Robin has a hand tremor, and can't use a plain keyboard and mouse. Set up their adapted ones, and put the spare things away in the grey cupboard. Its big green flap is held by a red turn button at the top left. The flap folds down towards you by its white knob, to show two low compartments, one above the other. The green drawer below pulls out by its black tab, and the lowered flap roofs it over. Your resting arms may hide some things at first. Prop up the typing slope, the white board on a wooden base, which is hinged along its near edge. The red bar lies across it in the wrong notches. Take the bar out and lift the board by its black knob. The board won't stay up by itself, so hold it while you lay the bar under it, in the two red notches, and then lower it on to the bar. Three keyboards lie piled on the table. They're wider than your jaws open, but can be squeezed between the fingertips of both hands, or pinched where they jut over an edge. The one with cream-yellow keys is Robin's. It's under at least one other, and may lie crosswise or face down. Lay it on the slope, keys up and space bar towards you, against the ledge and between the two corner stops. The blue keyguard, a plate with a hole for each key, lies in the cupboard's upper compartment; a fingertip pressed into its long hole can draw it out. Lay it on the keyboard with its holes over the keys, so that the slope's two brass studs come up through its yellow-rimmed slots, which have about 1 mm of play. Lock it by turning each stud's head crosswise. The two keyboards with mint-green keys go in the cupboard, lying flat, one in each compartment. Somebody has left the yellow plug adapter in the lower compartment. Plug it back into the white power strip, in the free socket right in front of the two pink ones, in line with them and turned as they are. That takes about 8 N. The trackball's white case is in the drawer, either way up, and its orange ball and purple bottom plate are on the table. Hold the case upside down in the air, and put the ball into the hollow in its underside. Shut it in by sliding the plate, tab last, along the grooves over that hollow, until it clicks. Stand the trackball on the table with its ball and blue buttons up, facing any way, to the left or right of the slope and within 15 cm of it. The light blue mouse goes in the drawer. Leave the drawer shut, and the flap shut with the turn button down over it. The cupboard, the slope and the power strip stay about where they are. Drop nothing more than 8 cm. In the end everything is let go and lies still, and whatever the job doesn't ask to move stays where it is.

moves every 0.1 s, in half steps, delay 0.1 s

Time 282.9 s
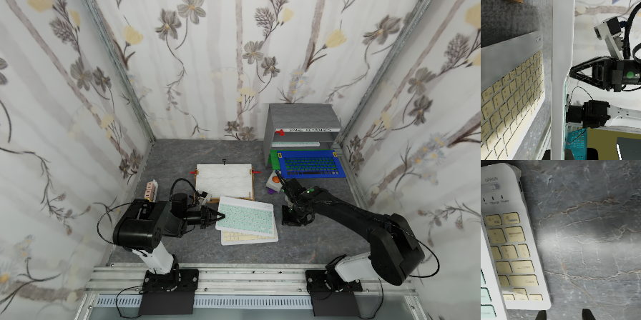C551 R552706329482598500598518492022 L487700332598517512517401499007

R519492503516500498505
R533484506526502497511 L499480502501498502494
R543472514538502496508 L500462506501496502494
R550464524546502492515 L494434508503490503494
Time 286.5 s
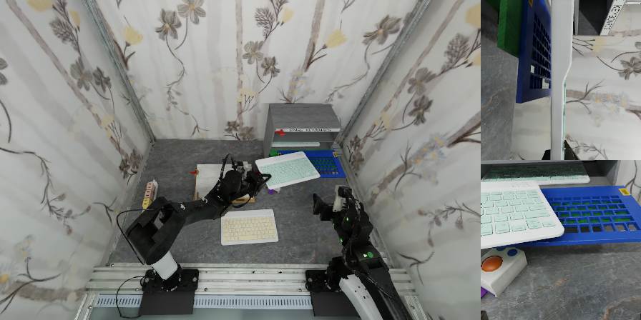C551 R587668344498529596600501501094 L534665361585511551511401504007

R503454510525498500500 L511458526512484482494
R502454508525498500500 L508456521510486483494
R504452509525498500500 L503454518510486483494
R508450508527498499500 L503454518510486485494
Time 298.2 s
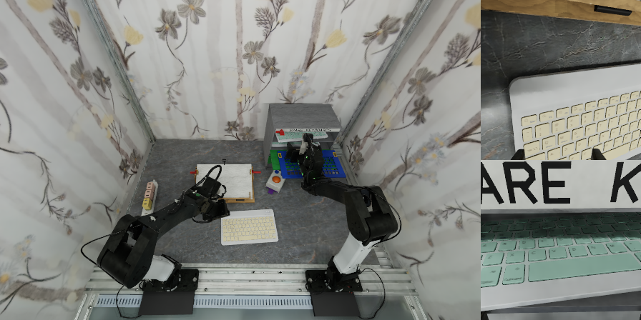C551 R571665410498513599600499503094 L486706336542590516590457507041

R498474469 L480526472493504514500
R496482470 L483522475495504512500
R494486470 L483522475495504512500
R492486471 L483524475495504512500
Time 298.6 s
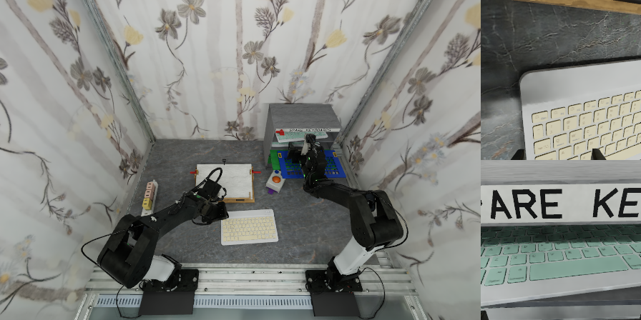C551 R572662407498511599600500503094 L485708335539591515591460506041

R492486471 L483526475493504512500
R493488475 L484524477493504512500
R495490481 L484522477494502510500
R496494486 L484522477494502510500
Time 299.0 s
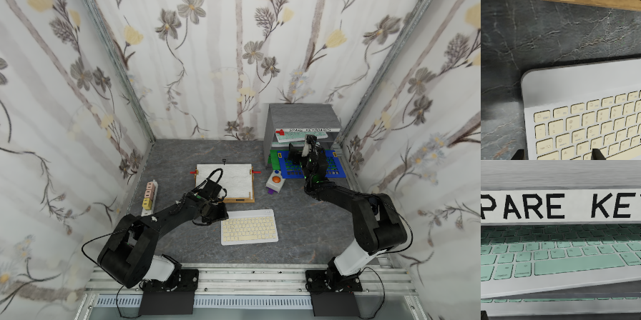C551 R571661405497511599600500503094 L485709334538591515592461505041

R495496487 L484520477494502510500
R495496487 L484518479494502508500
R495496487 L487514483494502508500
R496494491 L491510488495502505500
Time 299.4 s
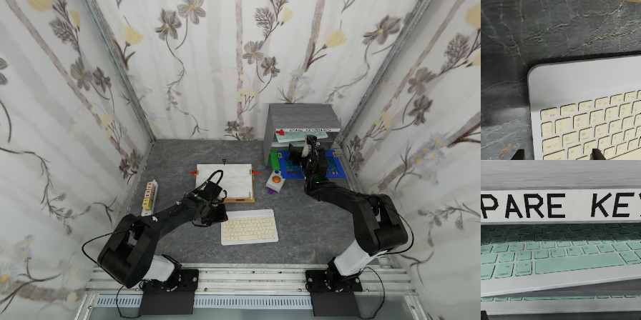C551 R571661404497511599600500503094 L484710332536592513593463505041

R498496494 L494506491
L497506495
L497504497
hold
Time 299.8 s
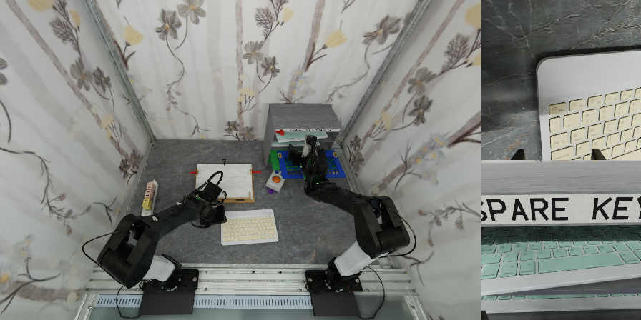C551 R571660403498511599600499503094 L483711332535593512593465505041

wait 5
R489504505
R478510512
R467516517
R465520524
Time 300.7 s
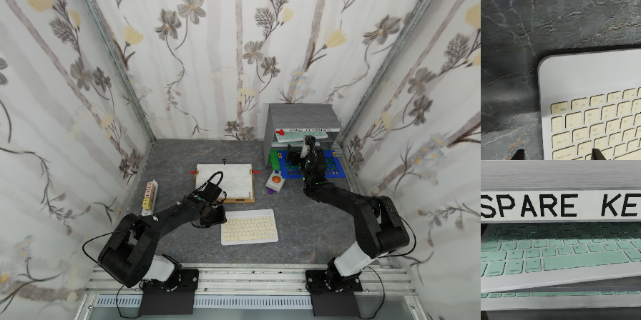C551 R569661403497512599600499503094 L483711331534593511594465505041

R471516530
R478504533505502503500
R489490536507504504500
R495486536507504504500
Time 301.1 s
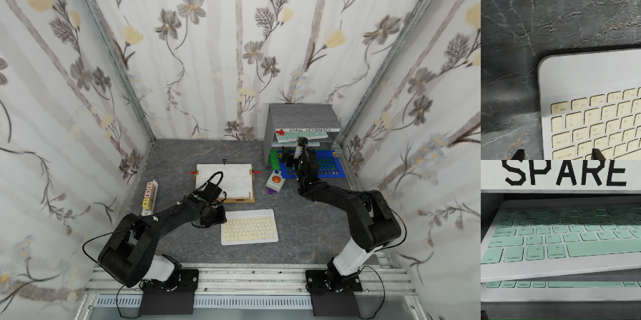C551 R564666405496514599600498504094 L483711331534593511594465505041

R497486530505504505500
R499488527505502503500
R501492529
R501496529
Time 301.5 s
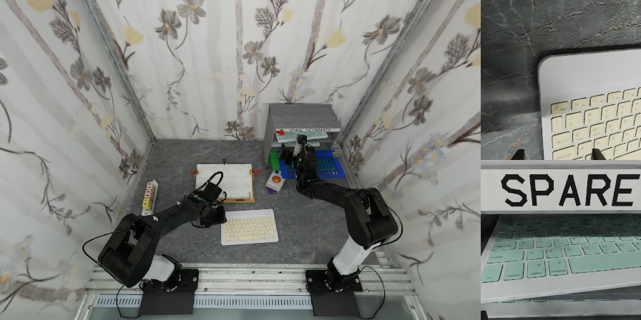C551 R563664407497512599600499503094 L483711331534593511594465505041

R503498528
R505496528
R504498524
R502502522
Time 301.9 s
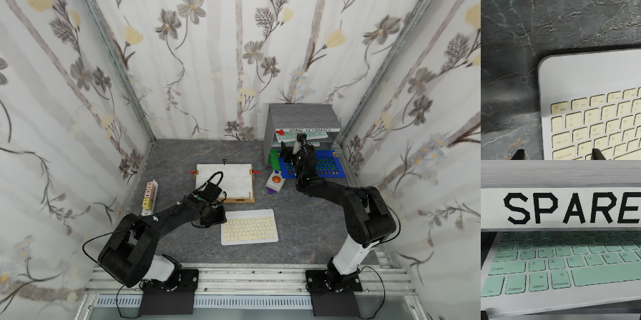C551 R563662409497511599600499503094 L483711331534593511594465505041

R503508518
R501508518
R503508518
R503508518
R504508514
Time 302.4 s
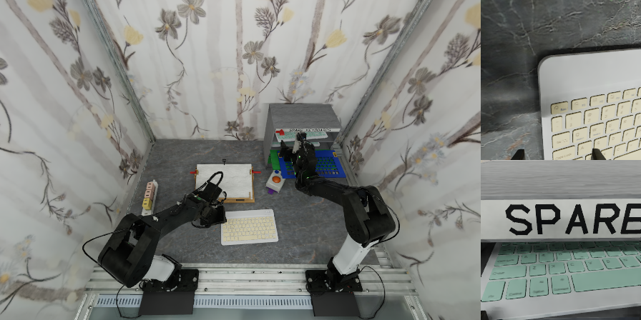C551 R563662410497510599600499503094 L483711331534593511594465505041

R504508507
R501504504
R501502504
R501504504
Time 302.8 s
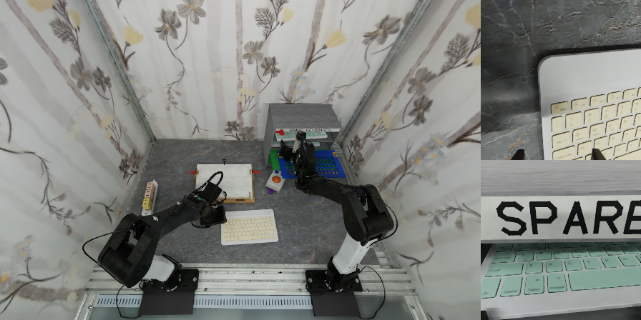C551 R563662411497511599600499503094 L483711331534593511594465505041

R501504504
R501504504
R503504503
R503504503
R503504503
R503502503
R503504503
R501498487
R499492473
R499488459
R502482444
R498476436495500503500
R489476435489498505500
R480488423479496506491
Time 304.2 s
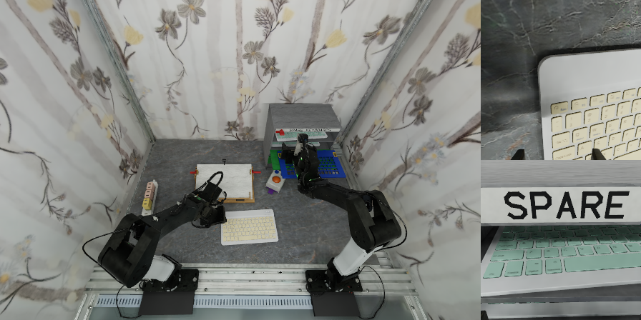C551 R563661405497514599600499503094 L483711331534593511594465505041

R479504411468494504491
R477522398460492504487
R479532396455492503492
R481540406457494503495
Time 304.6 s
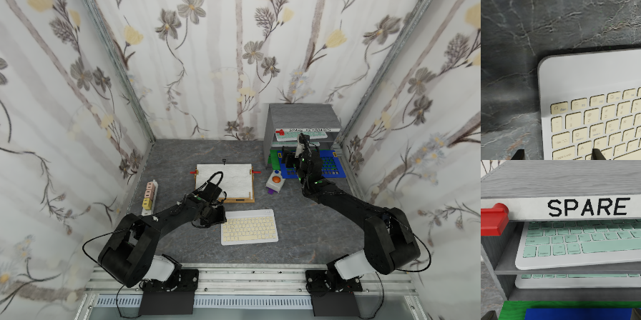C551 R559656394492524597600504508080 L483711331534593511594465505041

R479550404455494502491
R478552402453494502491
R482542408459494501495
R482532408462494504492
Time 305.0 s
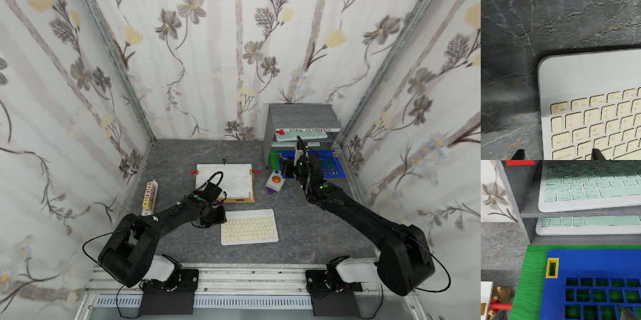C551 R555662381487543589599507511070 L483711331534593511594465505041

R479526406462494504492
R478520415466494505495
R477524411465492507491
R478530409463492508491
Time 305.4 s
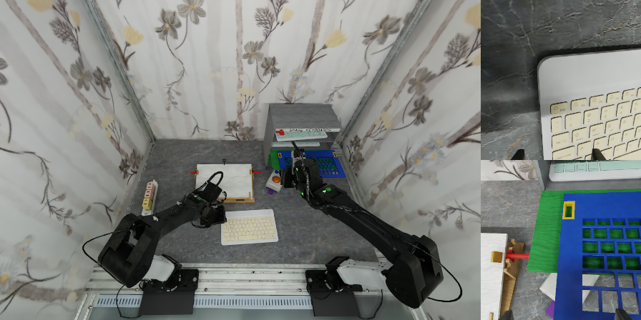C551 R552667369484559579599510512060 L483711331534593511594465505041

R480530414465492507495
R476534415465492507492
R476540415465492507492
R477538421467492507495
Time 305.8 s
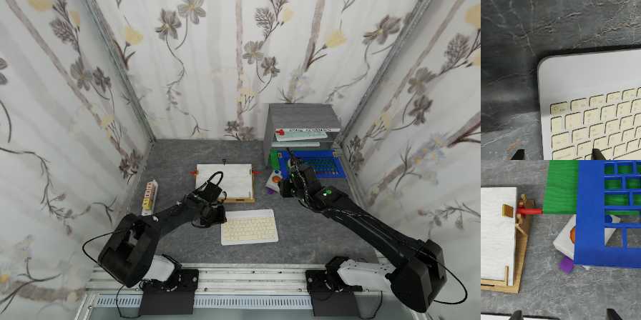C551 R548673358480572567598515514049 L483711331534593511594465505041

R478544423465492507493
R480554423463492508493
R479554429465492507500
R482572430462490506500
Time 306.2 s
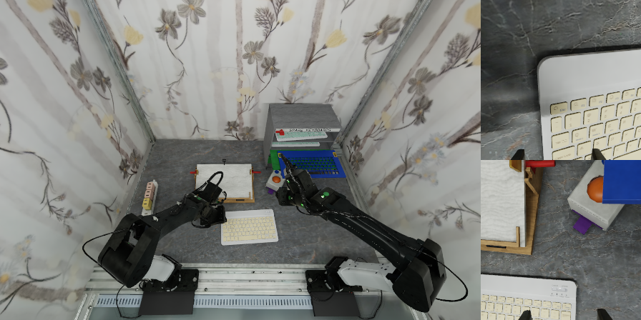C551 R544678349475581554597521514040 L483711331534593511594465505041

R484590432457490503500
R488590437459490502500
R488594445459490502500
R490592455460488506500
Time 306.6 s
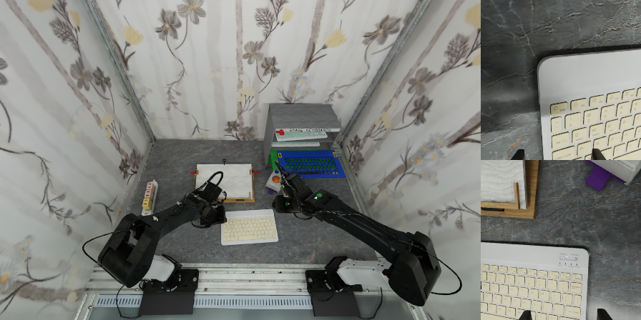C551 R542689341471588537596525514040 L483711331534593511594465505041

R493586465464490505500
R498582478467490507500
R499572488471488508500
R500554492479488508500
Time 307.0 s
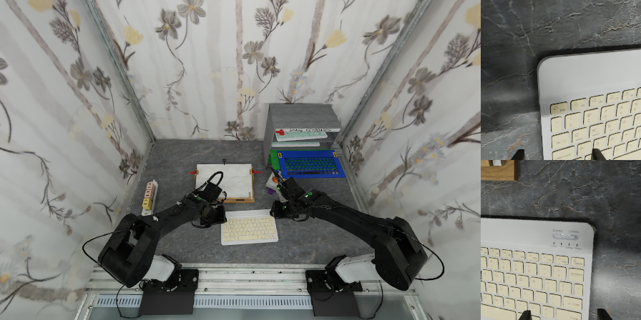C551 R541704338469594517595529510040 L483711331534593511594465505041

R502546491481488507500
R500536494483488507500
R502530493487488505500
R498526492493490504500 L502510499
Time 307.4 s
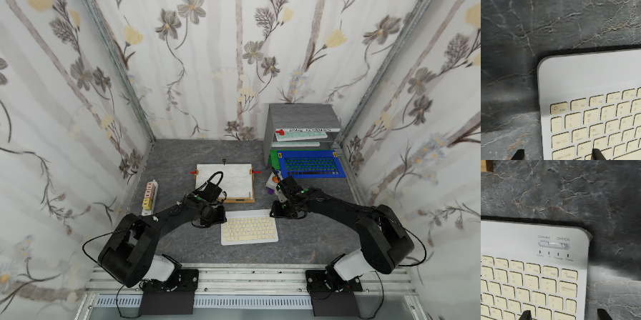C551 R543711339468594507594532508040 L483711331534593511594465505041

R490516492499490504500 L504516501
R487518491499492504500 L504522499
R495518487498494501500 L503520497
R496520485496494501500 L502522493
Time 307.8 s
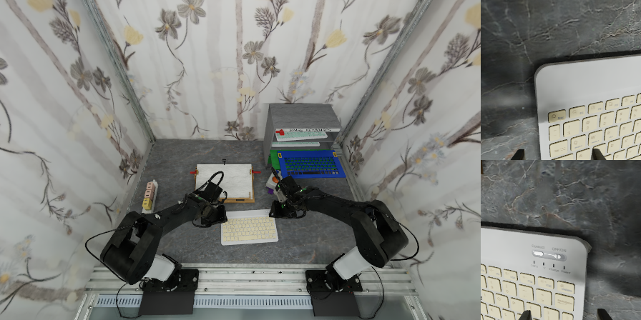C551 R541713341466594508594533510040 L484713333535593512593464504041

R497522480496494501500 L501526489
R496528478496494499500 L498530486
R498532476496494499500 L498532484
R498526476496494499500 L496526485
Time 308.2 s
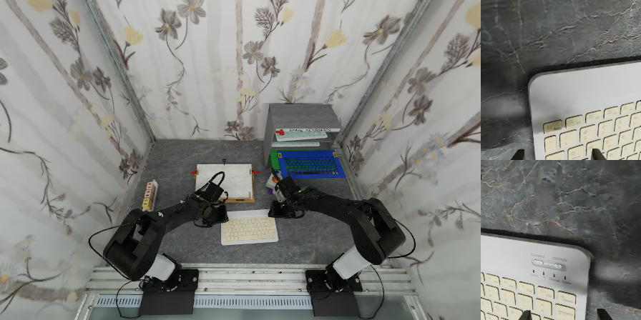C551 R541714341465593508594534510040 L485714333536593513593464504041

R500518477496496499500 L496520486
R501512479496496499500 L495516487
R500512477496496499500 L492516486
R502512477496496499500 L492516484
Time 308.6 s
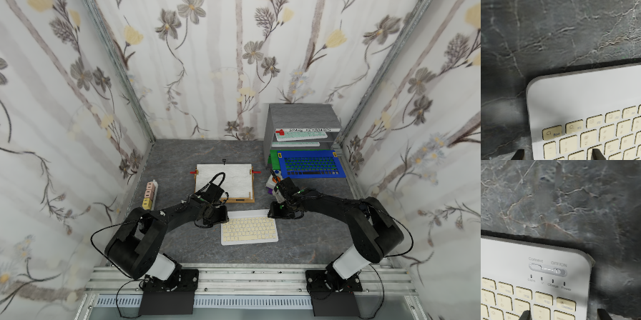C551 R541715341465593508593534511040 L485715334536592513593463504041

R502512475493496498500 L492516484495498503500
R503510479493496498500 L492514486
R500504485 L496508491
R501504489 L498504494
